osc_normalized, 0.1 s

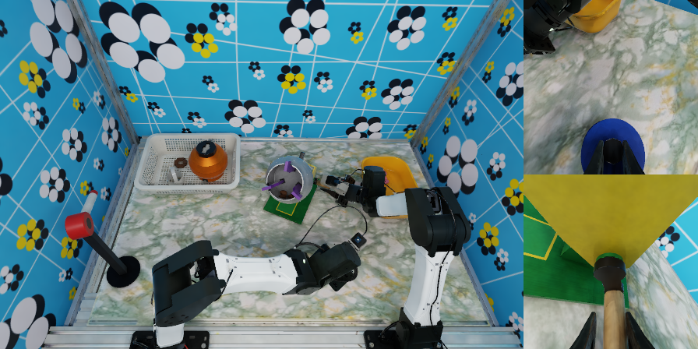R 491 -160 42, 57 71 -41, 80 -37 48, 28. L 186 -149 111, 47 -57 -67, -80 -60 -5, 19. Camera -126 86 876, 62 -2 -78, -1 -100 2

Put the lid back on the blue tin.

[0.000, 0.000, 0.000, 0.000, 0.000, 0.000, 0.40, 0.002, 0.010, -0.004, -0.033, -0.020, 0.008, 1.00]
